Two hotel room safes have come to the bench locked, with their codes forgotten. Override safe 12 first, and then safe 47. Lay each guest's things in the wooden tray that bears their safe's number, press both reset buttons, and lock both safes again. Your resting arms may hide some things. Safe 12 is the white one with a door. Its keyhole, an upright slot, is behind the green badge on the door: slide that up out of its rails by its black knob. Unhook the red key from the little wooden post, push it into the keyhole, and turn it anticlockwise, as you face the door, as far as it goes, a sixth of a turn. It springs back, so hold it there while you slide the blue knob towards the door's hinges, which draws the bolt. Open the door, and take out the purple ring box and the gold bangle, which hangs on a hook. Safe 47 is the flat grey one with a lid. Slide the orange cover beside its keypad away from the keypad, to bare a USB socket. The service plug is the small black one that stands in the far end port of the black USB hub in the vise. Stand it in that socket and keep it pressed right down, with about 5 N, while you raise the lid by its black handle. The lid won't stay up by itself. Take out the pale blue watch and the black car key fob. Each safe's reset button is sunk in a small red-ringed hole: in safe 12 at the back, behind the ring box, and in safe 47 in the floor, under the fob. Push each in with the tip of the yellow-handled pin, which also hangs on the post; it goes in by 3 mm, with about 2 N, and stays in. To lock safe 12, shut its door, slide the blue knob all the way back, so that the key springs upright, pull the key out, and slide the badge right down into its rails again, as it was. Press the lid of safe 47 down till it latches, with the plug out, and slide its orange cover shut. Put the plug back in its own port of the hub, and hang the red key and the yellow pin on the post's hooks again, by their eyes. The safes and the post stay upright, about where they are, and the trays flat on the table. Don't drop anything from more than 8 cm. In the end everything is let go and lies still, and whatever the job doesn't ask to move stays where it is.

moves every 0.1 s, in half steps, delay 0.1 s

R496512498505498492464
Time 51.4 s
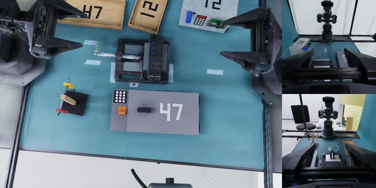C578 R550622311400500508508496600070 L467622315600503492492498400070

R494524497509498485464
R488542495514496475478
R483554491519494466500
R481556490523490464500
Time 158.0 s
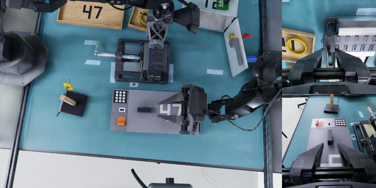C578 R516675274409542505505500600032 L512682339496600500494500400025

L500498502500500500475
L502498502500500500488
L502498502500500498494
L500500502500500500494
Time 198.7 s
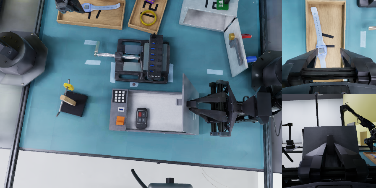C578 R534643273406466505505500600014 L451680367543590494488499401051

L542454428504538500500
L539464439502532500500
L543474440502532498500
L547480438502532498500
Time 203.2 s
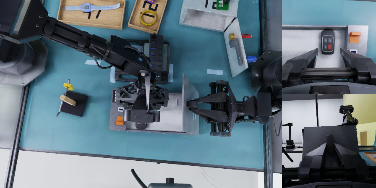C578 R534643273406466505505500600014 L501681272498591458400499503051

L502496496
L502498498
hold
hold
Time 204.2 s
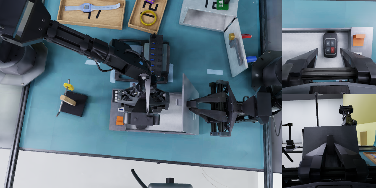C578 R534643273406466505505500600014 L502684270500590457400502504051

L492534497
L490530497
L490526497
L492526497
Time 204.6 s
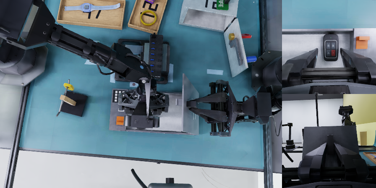C578 R534643273406466505505500600014 L502687269500590457400502504051

L492526495
L492524497
L492516499
L492512501
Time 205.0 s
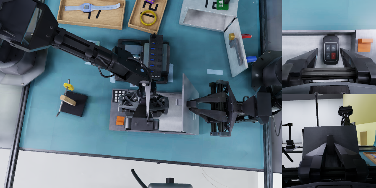C578 R534643273406466505505500600014 L502690268500590457400502504051

L492508503
L492508505
L492508503
L492508503
L492506503
L494506502
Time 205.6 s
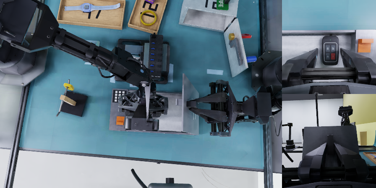C578 R534643273406466505505500600014 L502691268500590457400502504051

L496504502
hold
hold
hold
L500500502500500500478
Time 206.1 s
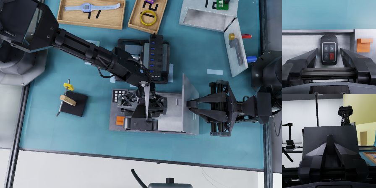C578 R534643273406466505505500600014 L501692268499590457400501504051

L502500500502502500478
L502500500502502500487
L502500500500500500490
L502498500500500500490
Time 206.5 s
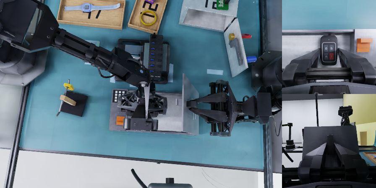C578 R534643273406466505505500600014 L501692268499591458400501505040

L502500500500500500491
L500478500
L500458500
L500444500
L506430498
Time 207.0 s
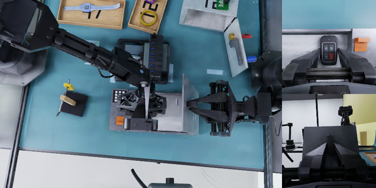C578 R534643273406466505505500600014 L500691268496591458400498505040

L505422512498500494490
L504420526497500492490
L498426550497488492490
L494436571500476494490
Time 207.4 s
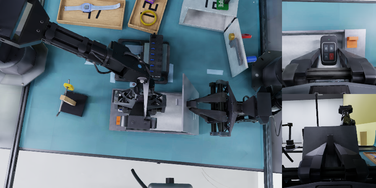C578 R534643273406466505505500600014 L499682270496591458400498506040

L488448577500472496490
L480460580500468496490
L476468580498466496490
L480474570498470496490
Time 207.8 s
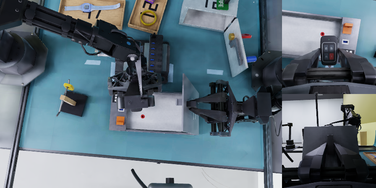C578 R534643273406466505505500600014 L496675282504591459401499490040

L480480570498468496490
L476484574498464498490
L479486566498468498490
L477490568500468498490
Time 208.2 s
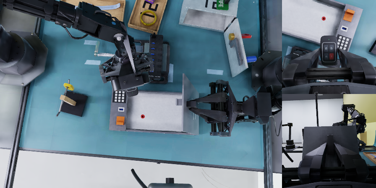C578 R534643273406466505505500600014 L492673294512591460404500472040

L472494575500464498490
L475494566500468498490
L476498572498466498490
L472500575498464498490
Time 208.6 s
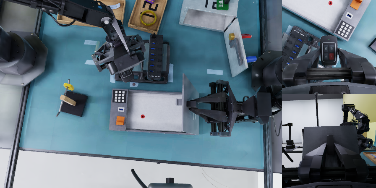C578 R534643273406466505505500600014 L488672305519591463411500454040

L475500566500468498490
L473502568500468498490
L470504573500466498490
L473504566498468500490
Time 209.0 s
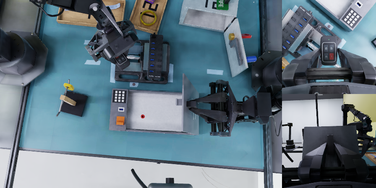C578 R534643273406466505505500600014 L483673316526591467421501439040

L474502570498466500490
L472504573498464500490
L473504566500468500490
L474506570500466498490
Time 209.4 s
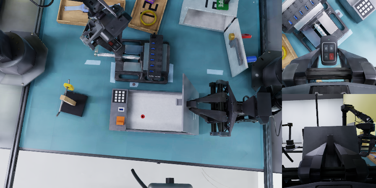C578 R534643273406466505505500600014 L479673328532591472434500425040

L472510573500464498490
L473512566500468500490
L473516568500466500490
L474524570500464500490
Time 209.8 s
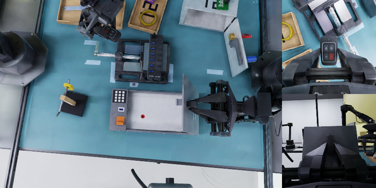C578 R534643273406466505505500600014 L475675339537591479449501414040

L477522564500468498490
L475530564498468500490
L477534562498466500490
L477538560498468502490
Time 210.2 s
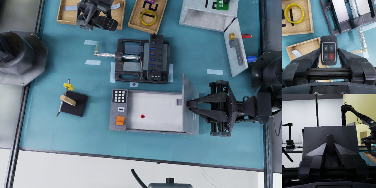C578 R534643273406466505505500600014 L472678350541590487466502406040

L478536552498472502490
L479532542498476502490
L483528536498480502490
L484524529498484502490
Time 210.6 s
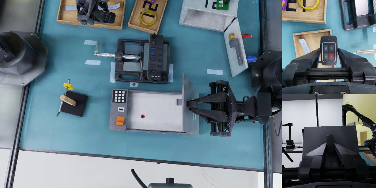C578 R534643273406466505505500600014 L469682359543590493480502402040

L486522523496486502490
L485520517498490502490
L487516515498490502490
L487518515498490502490
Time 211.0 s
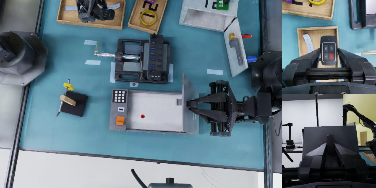C578 R534643273406466505505500600014 L469684362543590496487501401040

L487518517498490502490
L486518519498490502490
L487516513498492502490
L489512507498494502490
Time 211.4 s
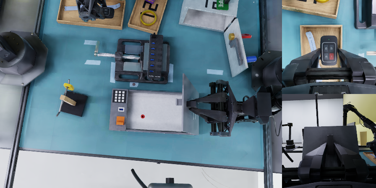C578 R534643273406466505505500600014 L468685365543590497491501400040

L490510503
L490512503
L490510503
L490510503
L490508503
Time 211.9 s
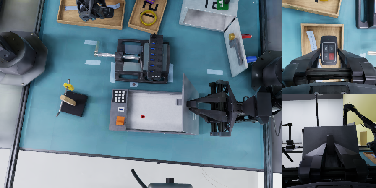C578 R534643273406466505505500600014 L467686365543590497492501400040

L494504500
hold
hold
hold
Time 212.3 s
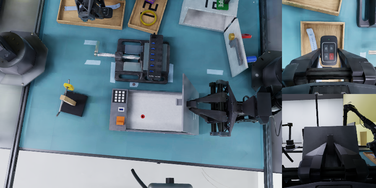C578 R534643273406466505505500600014 L467687365543590497493500400040

hold
L500512500
L498522502
L498522500
L498520502
L498518500
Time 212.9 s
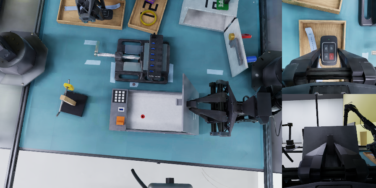C578 R534643273406466505505500600014 L466690366543590497493501400040

L498518500
L498512500
L498512500
L500514500
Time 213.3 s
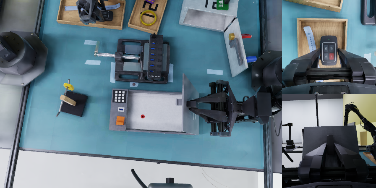C578 R534643273406466505505500600014 L466692366543590497493501400040

L498514500
L500508500
hold
hold
